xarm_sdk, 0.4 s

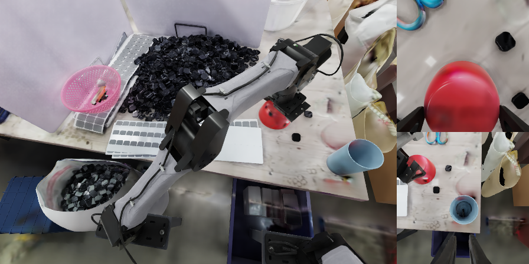R 206 -350 239, 54 0 -84, -1 -100 0, 18. L 407 -177 61, 23 -23 -95, -71 -70 0, 91. Camera 56 5 553, 43 13 -90, 13 -99 -8
right.set_servo_cartesian([205.9, -350.1, 238.6, -179.7, -32.9, -0.9])
right.set_gripper_position(162)
left.set_servo_cartesian([406.8, -176.6, 61.0, 179.9, -18.8, -45.3])
left.set_gripper_position(836)

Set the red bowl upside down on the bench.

right.set_servo_cartesian([205.9, -350.1, 238.8, -179.7, -33.0, -0.9])
right.set_gripper_position(171)
left.set_servo_cartesian([402.2, -172.3, 73.5, 179.9, -18.8, -45.3])
left.set_gripper_position(850)
